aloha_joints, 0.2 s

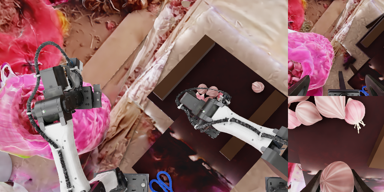R joints 54 111 80 -56 0 91, 213 -12 78, 3 4 -100, -59 -81 -5, 45. L joints 14 78 97 -85 5 12, 272 360 323, 42 0 -91, 1 -100 0, 94. Camera 5 -15 1280, 25 19 -95, 3 -98 -19
[0.237, 1.366, 1.697, -1.482, 0.093, 0.209, 1.00, 0.947, 1.931, 1.389, -0.979, -0.003, 1.582, 0.48]

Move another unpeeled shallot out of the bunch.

[0.237, 1.366, 1.697, -1.482, 0.093, 0.209, 1.00, 1.045, 1.862, 1.338, -0.991, -0.011, 1.526, 0.44]
